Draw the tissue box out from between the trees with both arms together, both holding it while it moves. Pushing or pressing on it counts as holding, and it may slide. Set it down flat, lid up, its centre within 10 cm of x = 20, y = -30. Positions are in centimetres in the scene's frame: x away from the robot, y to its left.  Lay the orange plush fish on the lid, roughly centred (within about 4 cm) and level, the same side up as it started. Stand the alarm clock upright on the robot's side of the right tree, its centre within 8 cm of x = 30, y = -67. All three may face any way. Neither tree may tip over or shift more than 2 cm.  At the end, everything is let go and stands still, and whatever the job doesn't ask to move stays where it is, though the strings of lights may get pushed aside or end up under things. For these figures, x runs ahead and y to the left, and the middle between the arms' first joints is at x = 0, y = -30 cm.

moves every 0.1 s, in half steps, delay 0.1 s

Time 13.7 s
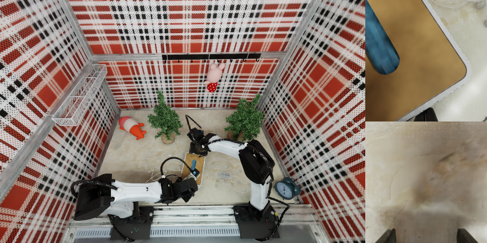C549 R519708367489593534598516490055 L508704311541582539570499429000

R491496470493500505500 L467508494504496509500
R492496471493500505500 L468508496504496509500
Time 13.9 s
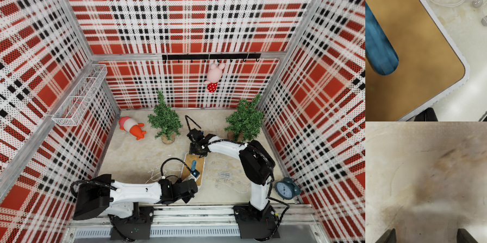C549 R519708366489593534598516490055 L508703310541582540570500429000

R492496471493500505500 L468508496504496509500
R492496471493500505500 L468508496504496509500
R492496471493498505500 L469508497501496509500
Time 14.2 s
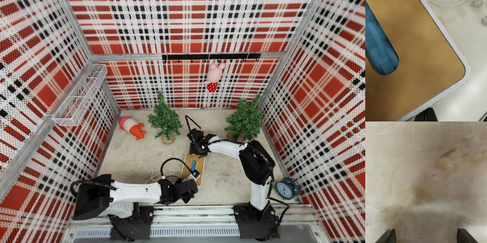C549 R519709366489593534598516490055 L507703310541582540570500429000

R492494474495498503500 L472508498501496509500
R494494477 L480508499500496507500
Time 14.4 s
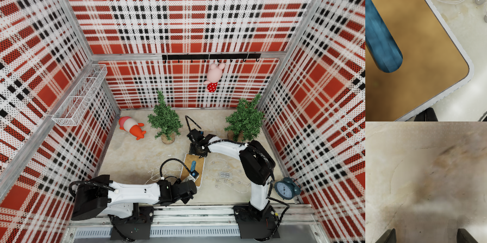C549 R519709365488594533598516489055 L506704310540582540570501429000

R493494483 L486506500502498506500
R496496488 L492504503
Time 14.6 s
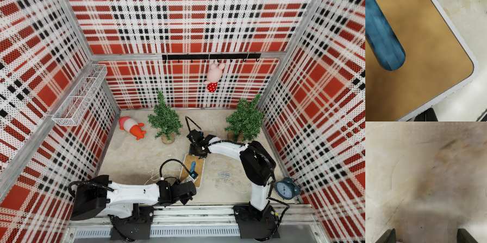C549 R518708364488594533598517489055 L504704309538583540570502429000

R497496492 L496500505
R498496494 L501498504
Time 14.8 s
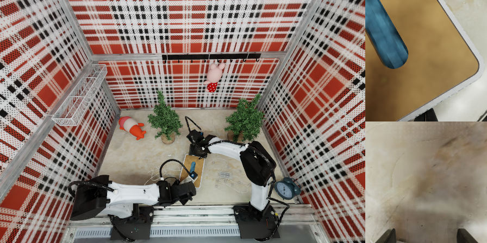C549 R518708364488594533598517489055 L504705309537584541570503429000

R498496494 L501498504
R498496494 L502498503
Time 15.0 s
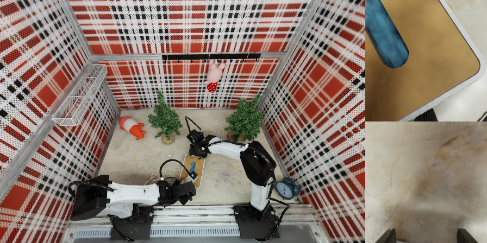C549 R518708363487594532598517489055 L504705309537584541570503429000

R498496494 L502498503
R499498496 L502498503
R499500496 L502498503
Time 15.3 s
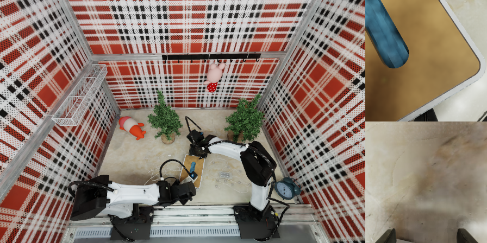C549 R518708363487594532598517489055 L504705309537584541570503429000

L502498503
L502498503
L502498503
L502498503
L502498503
L502498503
L502498503
L502498503
R503496515 L495488486
R506490533502500499500 L489478466498500501500
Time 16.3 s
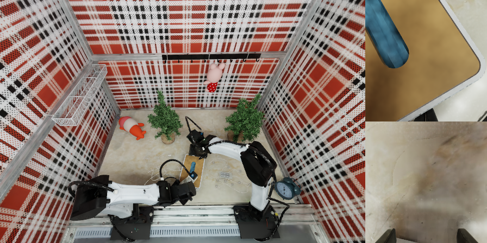C549 R518708363487594532598517489055 L504705309537583541570504429000

R506466540 L486450459
R508442553509502499500 L484430455
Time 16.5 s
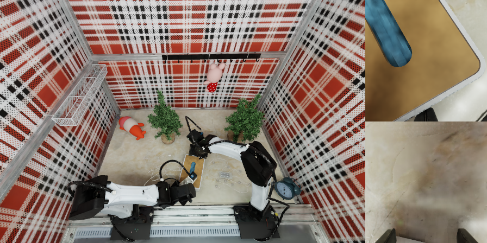C549 R518707361487595527598516490055 L503702308537582544571506430000

R535428544508498497525 L465430488486488505540
R566422532508494494525 L439442518479476512540
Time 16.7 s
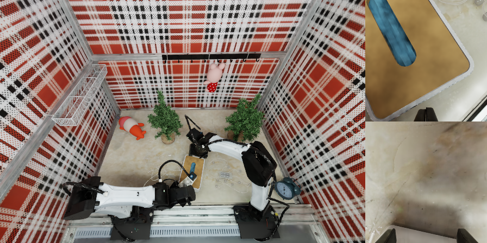C549 R518704360487596524599515492067 L503694307539580546573504431015

R608422508503486491513 L400470549471460518540
R630420491504478492500 L381486563465450517540
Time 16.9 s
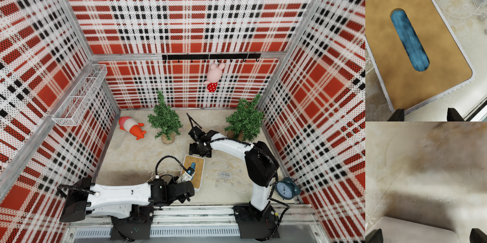C549 R525700358489597520599512494080 L497689314532581550581505441047

R642430473502470492500 L373494559461448510540
R642442463500466490500 L382492550459448504521
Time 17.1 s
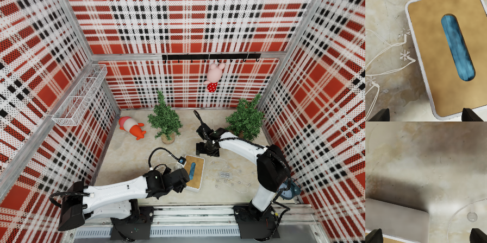C549 R536695353489598515599511500080 L486688324519584552591505459082

R639448462503464491500 L392490548461450496505
R638450460505462489500 L402488548463452492500
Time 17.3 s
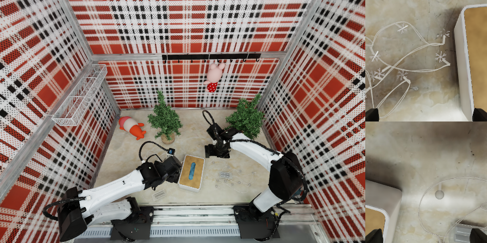C549 R547691347490599511599509508080 L475686332508586550597504478087

R642450463506466488500 L405492553463456489500
R643450464506466488500 L413496558464460486500
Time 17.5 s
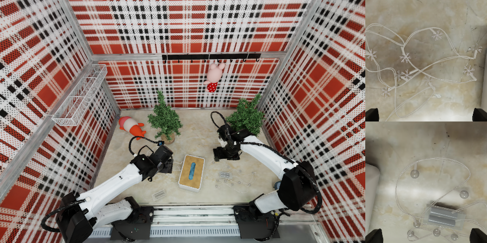C549 R558687341490599508599509515080 L464684339499588548600502497087

R646458465505470487500 L416498561467464484500
R648462461503472483500 L421500565467466481500
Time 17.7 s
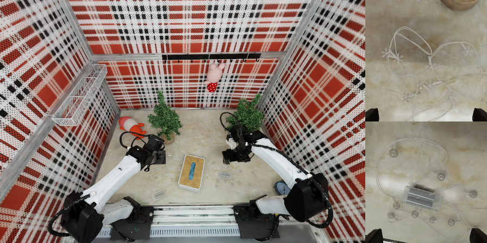C549 R569684336490599506598508520080 L453684347492590542599502514087

R648468461500474483500 L425498567470468477500
R648470461497474482500 L426498573471466476500
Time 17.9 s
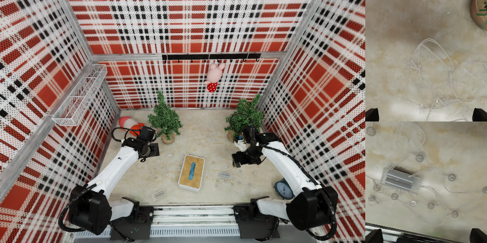C549 R580681331492600503597507523080 L443683355487592537596502528087

R651472461497476482500 L431498579475466474500
R654470462497474482500 L437498585476466473500
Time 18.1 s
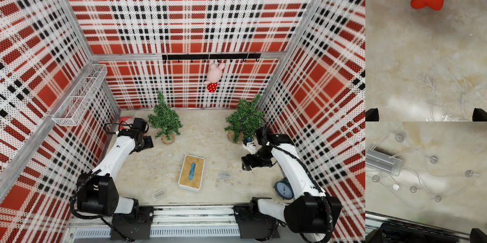C549 R590680326492600499597508524080 L433682363484594531591502541087

R660464464502472482500 L446500594480466470500
R666458466504470481500 L453502598484466470500
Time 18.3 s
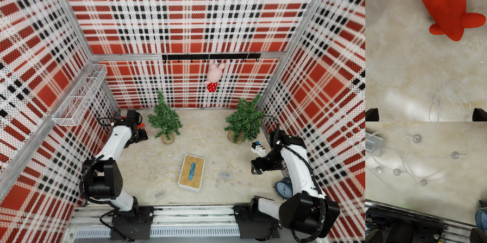C549 R600679321492600496596509526080 L424682374482595527586502551087

R672460461504468478500 L470512601490466471500
R678468455500468476500 L483520602492466471500
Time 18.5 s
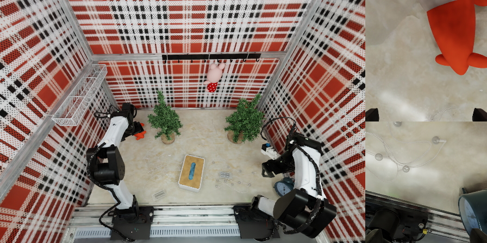C549 R611676317493600498596508528080 L417681384481595526580500560087

R655496461497470475500 L505538581493474473500
R633520467497472475500 L519552562495480475500
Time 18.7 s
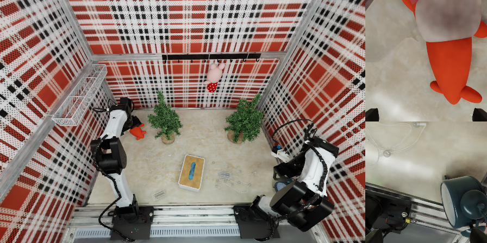C549 R622675313494600497595507531080 L413682395480595526575497566087

R596540484498476477500 L529556524491490477500
R576554494500484478500 L530550508492496478500
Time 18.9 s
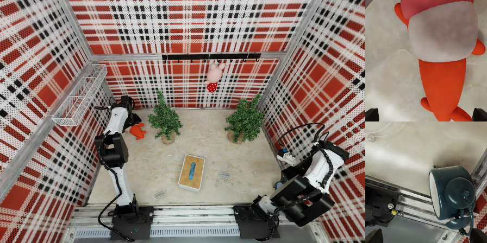C549 R626678311495600497592506538080 L413687398481595524572497570087

R563538500500492478500 L533530502495500479500
R561518504501496477500 L533522499496502481500
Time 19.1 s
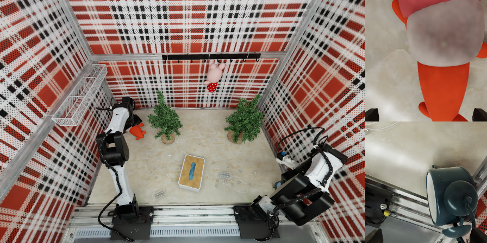C549 R626683310494600496591507542080 L413688399481595524571497570087

R562500506501500477500 L533522494494502480500
R557498502501502480500 L533522492494504480500
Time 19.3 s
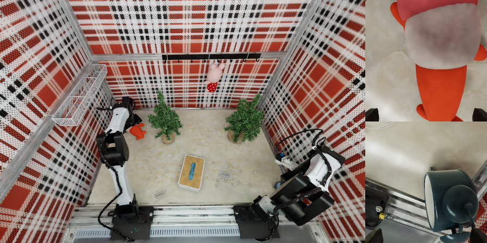C549 R627683311496600497590505543080 L413688399481595525571496571087

R553498500499504481500 L535522491492504481500
R552498498499506481500 L535524491491504480500
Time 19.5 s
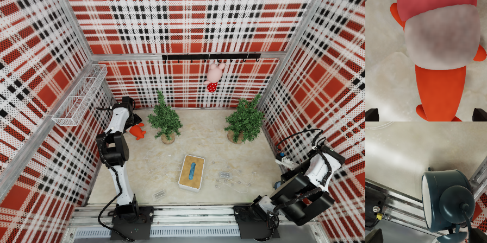C549 R628683311497600497590504543080 L413688399481595525571496571087

R544496501500504483500 L532522490492504481500
R534494503501502487500 L529520490493504483500
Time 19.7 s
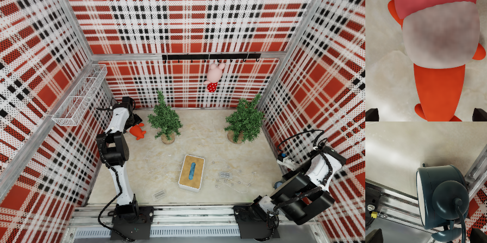C549 R631684310500600496591501542080 L414690399484596523571495570087

R522494504502500492500 L522510492496502488500
R512494504 L515504494497502492500
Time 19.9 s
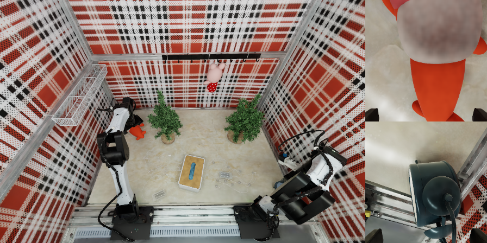C549 R633683311503600496591499542080 L416691399487597522571493570087

R504496502 L509502496
L506500498
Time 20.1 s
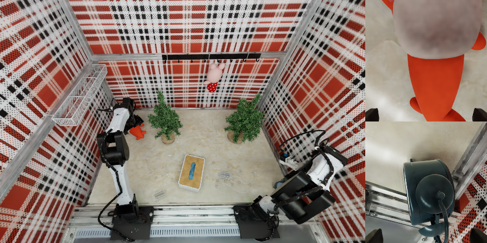C549 R634683311504600496591498542080 L417691398489597522571492570087

hold
hold
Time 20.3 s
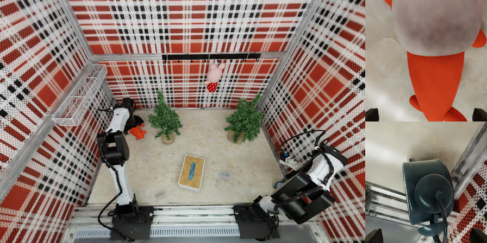C549 R634683311505600496591497542080 L417691398490597521571492570087

hold
hold
hold
L497498502
L497498502
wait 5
L498496501
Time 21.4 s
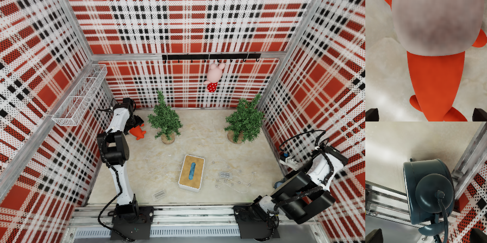C549 R634683311504600496591498542080 L417691398489597521571493570087

L498496501
R503508498493502500500 L495512518501496504500
R508516494487502499500 L494526533501492509500
R512538492484502499500 L491550536501492509500
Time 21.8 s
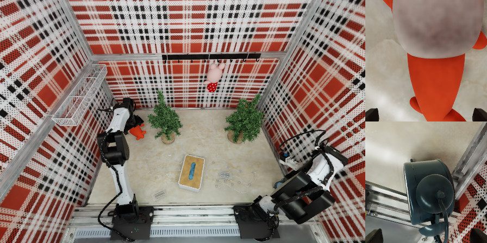C549 R634683311504600495591499542080 L415692400487597521570493571087

R512554489486502497500 L492560530500494507500
R510560490489502498500 L494556523
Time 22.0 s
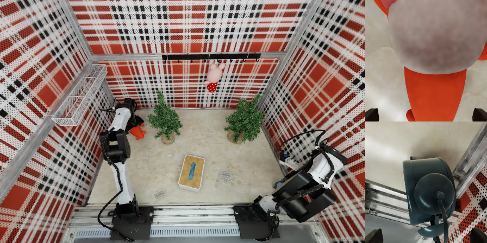C549 R635686310504600493591500542080 L415697402485597520569496572087

R508558490493502497500 L494548519
R511550495495502496500 L496542515
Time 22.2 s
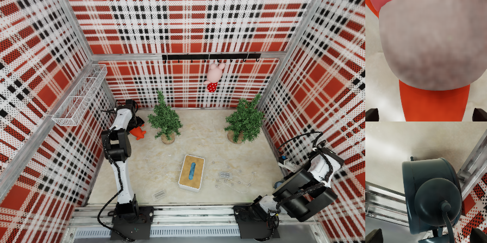C549 R634690309503600491591501542080 L414700404484597520568496573087

R509546496495500496500 L495540511
R509536496 L497532507
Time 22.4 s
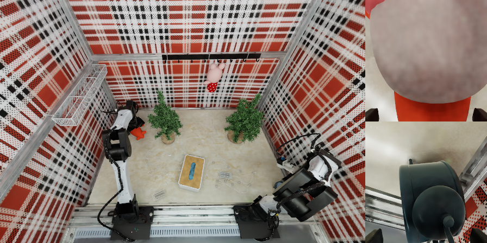C549 R635693309503600491591501542080 L414703405484596521568496573087

R507534495 L498530504
R505532494 L497528502
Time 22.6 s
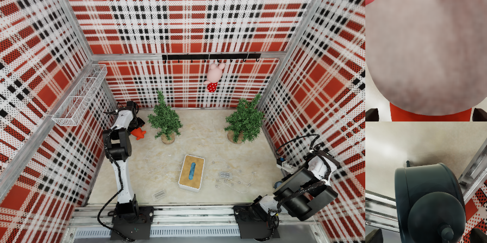C549 R635694310504600491591500542080 L414704405484596521568495573087

R502534492 L497530502
R503534491 L497534499
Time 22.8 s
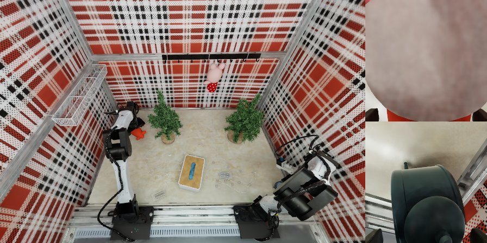C549 R635695310504600491591500542080 L414705406484596522568495573087

R503534491 L497534499
R503528491494500499495 L497528499497500499495
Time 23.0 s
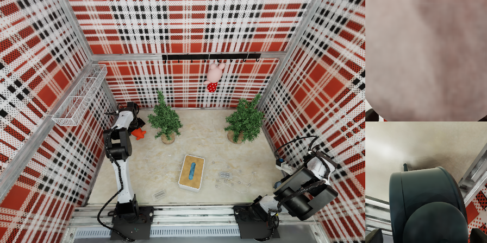C549 R636697310504600491591500541080 L414707406484596521568495573087

R502522492494500499495 L499522498498500501495
R500518490494500499492 L501516497500500500492
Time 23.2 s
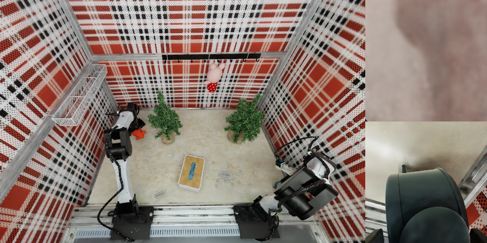C549 R636698310505600491591499541075 L414708406484597521568496573083

R499516491494500499492 L500510500500500500492
R498516490496500501492 L501510497500500500492
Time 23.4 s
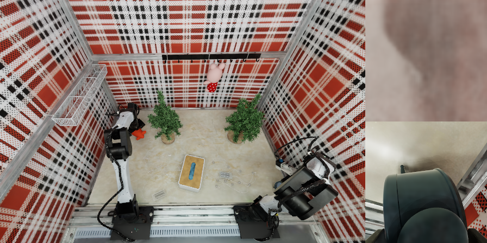C549 R636698310505600492591499541069 L414708406484596521568496573077

R498516490494500502492 L501508497500500500492
R499512491496500501492 L501508497500500500492
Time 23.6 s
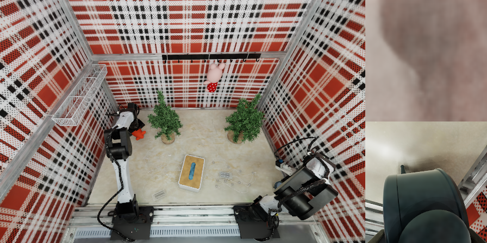C549 R636699309505599491591499541064 L414709406484596521568495573072

R498508494496500501492 L501506497500500500492
R497508495497500502492 L501502497500500500492
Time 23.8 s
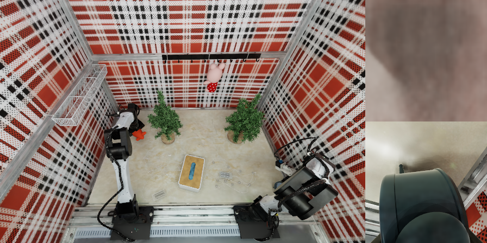C549 R636699309505599491591499541062 L414709406484596521568495573067

R498508497498500501495 L501500497500500500492
R496508498498500501495 L501498497498500501492
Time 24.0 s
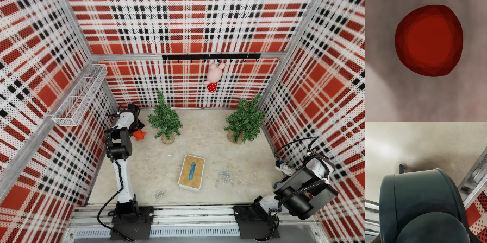C549 R636699309505599491591499541062 L414710406484596521568495573064

R496508498498500501506 L501498497498500501495
R496508498 L499498498498500501495
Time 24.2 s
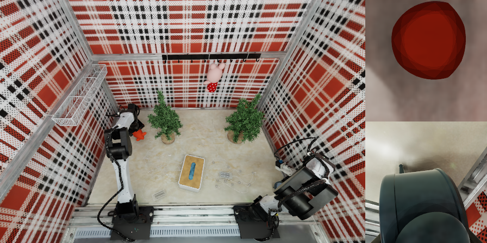C549 R636699309505599491591499541062 L414710406484596521568495573064

R496508498 L498498497500500500506
R496508498 L498498497
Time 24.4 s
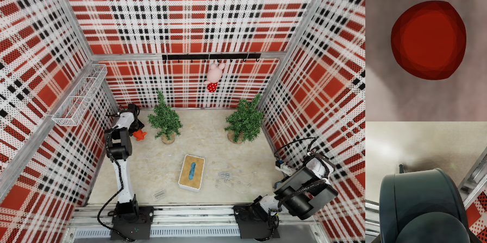C549 R636699309505599491591499541062 L414710406484596521568495573064

R496508498
R496508498
R496508498
R496508498 L501496497
R496508498 L501496497
R496508498 L501496497
R496508498 L500496500
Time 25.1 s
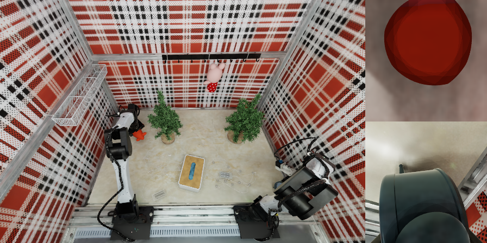C549 R636699309505599491591499541062 L414710406484596522568495573064

R496508498 L500496500
R496508498 L500496500
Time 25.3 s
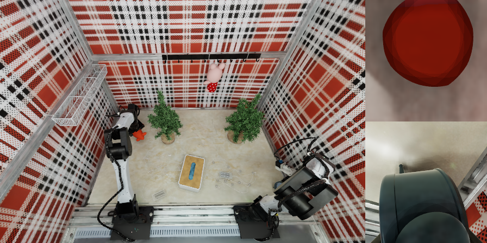C549 R636699309505599491591499541062 L414710406484596521568495573064

R496508498 L500496500
R496508498 L500496500
R496508498 L500496500
R496508498 L500496500
R496508498 L500496500
R496508498
R496508498
R496508498
R496508498
R496508498
R496508498
R496508498
R496486498 L501476502
R496466498 L501456502
R490450507498508501500 L512434472500512500500
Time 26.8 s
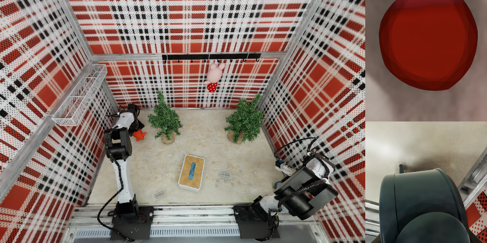C549 R636699309505599490591500541062 L414709405484597519568497573064

R488436518498516501500 L524416447503522501500
R484442530502526499500 L535416410506534498500
